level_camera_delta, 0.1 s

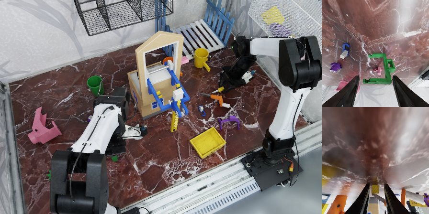R 276 842 600, -33 93 -13, 36 0 -93, 31. L -173 775 311, -26 97 -5, 28 2 -96, 71. Camera 857, 0 86 51, 100 0 0

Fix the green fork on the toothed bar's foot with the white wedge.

R498497502501500500490 L497502499499499500491
